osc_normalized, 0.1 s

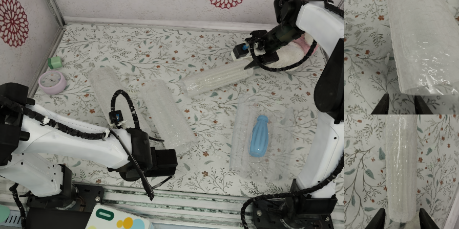R 447 -190 137, 16 46 -87, 84 40 37, 45. L 145 173 62, 57 38 -73, 43 -89 -13, 34. Camera -121 3 692, 52 4 -85, 8 -100 0

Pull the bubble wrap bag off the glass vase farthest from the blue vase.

[0.000, 0.000, 0.000, 0.000, 0.000, 0.000, -0.83, -0.006, -0.002, -0.051, -0.006, -0.016, 0.034, 0.24]
